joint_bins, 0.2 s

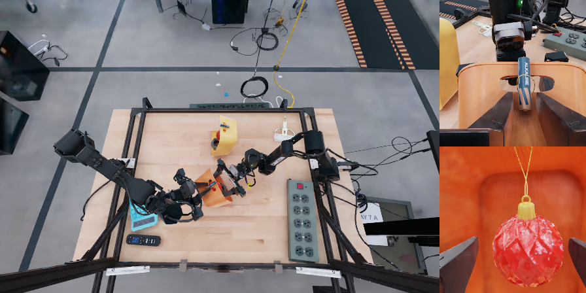R joints -4 125 46 77 -38 2, -76 25 112, -56 82 -4, 83 56 -6, 76. L joints -32 91 57 -10 -51 -36, -93 60 195, 41 -80 -44, -89 -45 0, 19. Camera -254 1 924, 41 1 -91, 1 -100 -1

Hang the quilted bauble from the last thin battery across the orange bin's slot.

128 128 128 128 128 128 241 128 128 128 128 128 128 77
